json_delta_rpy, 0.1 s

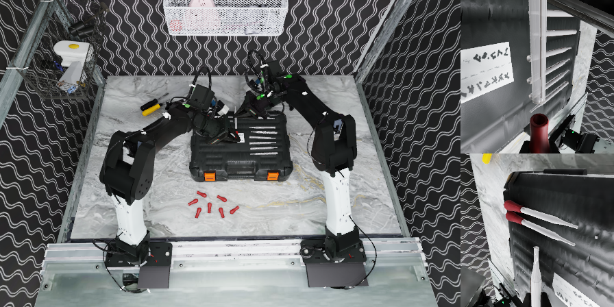R 444 -13 142, -1 76 -65, -1 -65 -76, 6. L 351 0 140, 0 -76 -64, 0 -64 76, 10. Camera -148 40 944, 48 -2 -88, -2 -100 2

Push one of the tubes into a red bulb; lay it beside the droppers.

{"right": {"position": {"x": 0.0, "y": 0.0, "z": -0.5}, "grip": 0.00}, "left": {"position": {"x": 2.7, "y": -0.2, "z": 0.5}, "grip": 0.00}}
